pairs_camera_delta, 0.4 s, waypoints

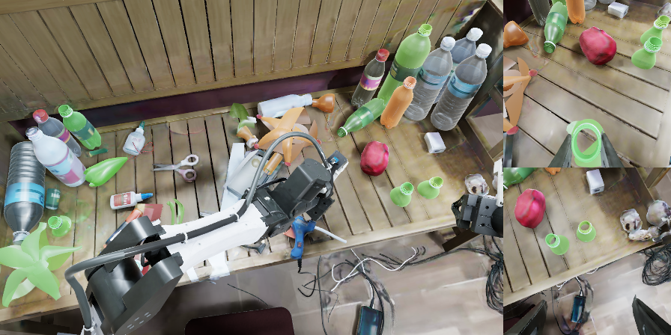R 447 85 662, 10 -7 99, 98 16 -9, 79. L 167 43 775, 59 -17 79, 66 67 -34, 25. Camera 797, 0 -49 -87

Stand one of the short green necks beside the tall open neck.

R: position x=+0 y=+0 z=+0 rotation rx=+0.0 ry=+0.1 rz=+0.1 grip=+1 | L: position x=+122 y=+18 z=+13 rotation rx=-0.3 ry=+6.4 rz=+8.1 grip=-5
